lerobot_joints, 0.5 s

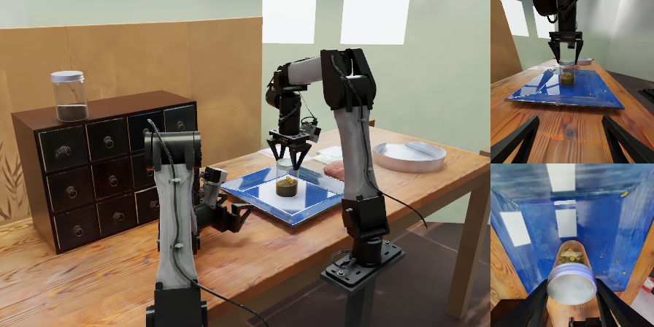R joints -18 110 94 -74 1 75, 345 -354 110, 0 -1 -100, -100 6 0, 65. L joints -34 133 50 83 52 -1, 311 -129 69, 6 -100 -1, -100 -6 2, 91. Camera -430 494 559, 70 -62 -37, -66 -75 0
{"right_j1.pos": -18.4, "right_j2.pos": 109.5, "right_j3.pos": 94.1, "right_j4.pos": -73.7, "right_j5.pos": 1.2, "right_j6.pos": 75.0, "right_grip.pos": 70, "left_j1.pos": -34.2, "left_j2.pos": 132.6, "left_j3.pos": 50.0, "left_j4.pos": 82.6, "left_j5.pos": 51.6, "left_j6.pos": -0.9, "left_grip.pos": 98}

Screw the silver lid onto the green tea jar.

{"right_j1.pos": -18.5, "right_j2.pos": 109.7, "right_j3.pos": 93.5, "right_j4.pos": -73.1, "right_j5.pos": 2.6, "right_j6.pos": 74.7, "right_grip.pos": 100, "left_j1.pos": -34.2, "left_j2.pos": 132.6, "left_j3.pos": 50.0, "left_j4.pos": 82.6, "left_j5.pos": 51.6, "left_j6.pos": -0.9, "left_grip.pos": 100}
